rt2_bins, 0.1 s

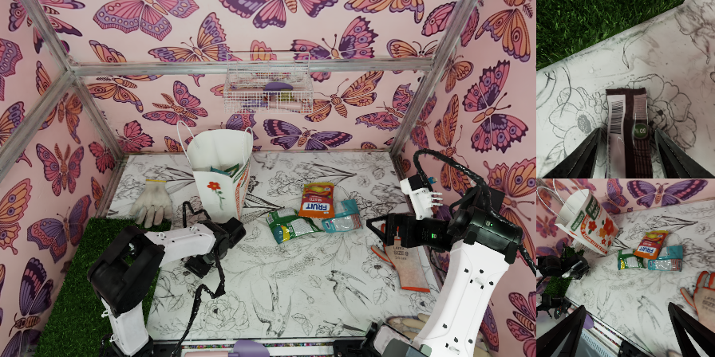R 223 -303 315, 59 52 -62, 30 -85 -42, 94. L 273 189 14, 24 45 -86, 89 -47 0, 64. Camera -112 -30 898, 63 -1 -78, -2 -100 0

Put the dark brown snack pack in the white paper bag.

0 128 128 128 128 128 128 0 128 128 128 128 127 128 105
